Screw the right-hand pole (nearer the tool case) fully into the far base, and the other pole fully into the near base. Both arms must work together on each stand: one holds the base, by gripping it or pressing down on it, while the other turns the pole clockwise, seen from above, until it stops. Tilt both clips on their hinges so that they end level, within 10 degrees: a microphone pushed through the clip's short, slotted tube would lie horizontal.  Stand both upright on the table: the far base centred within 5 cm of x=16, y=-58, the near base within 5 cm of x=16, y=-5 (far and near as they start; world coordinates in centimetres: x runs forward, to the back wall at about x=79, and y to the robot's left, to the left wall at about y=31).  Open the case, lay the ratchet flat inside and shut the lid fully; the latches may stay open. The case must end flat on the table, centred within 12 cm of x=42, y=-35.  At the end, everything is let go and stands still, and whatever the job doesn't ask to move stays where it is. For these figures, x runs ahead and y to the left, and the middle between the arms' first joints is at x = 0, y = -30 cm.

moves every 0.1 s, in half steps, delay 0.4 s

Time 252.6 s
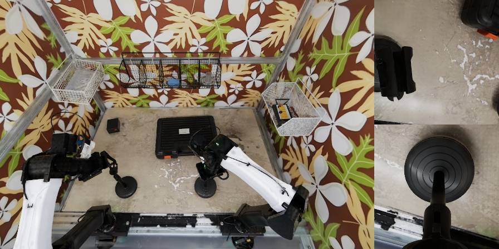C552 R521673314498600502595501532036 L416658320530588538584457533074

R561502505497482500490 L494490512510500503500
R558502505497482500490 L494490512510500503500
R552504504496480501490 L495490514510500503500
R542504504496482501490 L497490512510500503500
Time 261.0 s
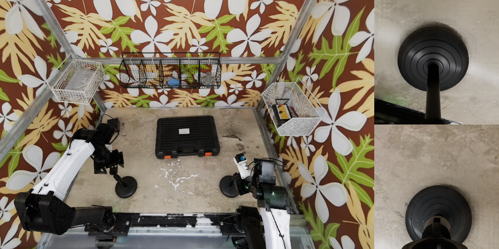C552 R553681315485586549595500530036 L412682327503600493592500539074

R494494509507496503540 L498498501502500499468
R494494509507496503540 L498500501500500500474
R494494509507496503525 L498498501500500500487
R496494508506496501500 L500498503500500500490
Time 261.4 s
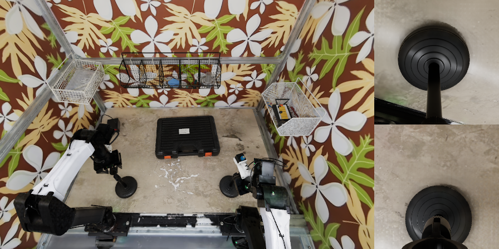C552 R553681315485586549595500530036 L412683327503600493592500539054

R496496505 L500498503500500500490
R498496504 L500500503500500500490
R498496504
R498496504
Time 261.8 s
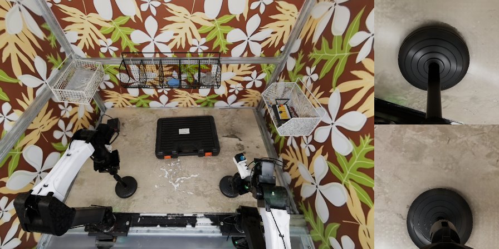C552 R552681315483585550595500531074 L412683327503600493592500540036

R500486503
R503474500
R502458499500500500500
R502442496
R501430494497500500500 L498498501506500501490
R500430490 L498496501508500501490
R499450488 L498496501508500501490
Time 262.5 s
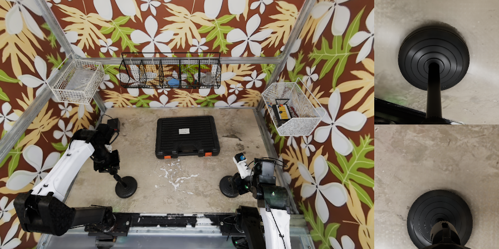C552 R552679315483585550595500531074 L412683327503600493592500540036

R501458487494500499500 L500496503512500503490
R501464487492502499500 L501496504514500505490
R502460489494500499500 L501496504516500505490
R504470492 L501496504514500505490
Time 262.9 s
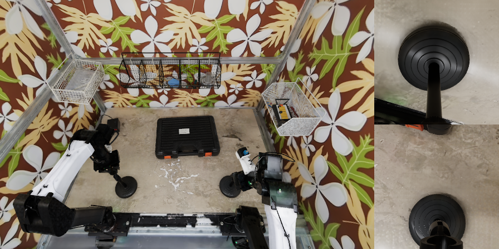C552 R553669316484584552595499531074 L412682326503600493592500539036

R503476490 L500496507514500505490
R501478492 L500496507514498505490
R501474494 L499496508515498507490
R502476496 L500496507515498507490
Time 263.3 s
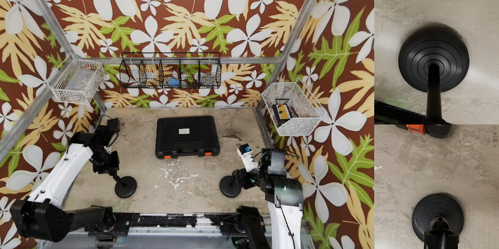C552 R552663315483585551595500531074 L412682325502600498592499539036

R501476494 L499496508515500507490
R501482494 L499498508514500505490
R502486496 L499496508516500505490
R502492496 L499496508520498508490
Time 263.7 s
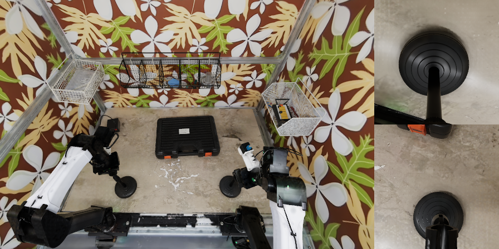C552 R552660315483585550595500531074 L412682325500600502592500540036

R502492496 L500496507521498509490
R502492499 L500496507520498508490
R502492499 L499498508515498507490
R502492499 L497498510511498505490
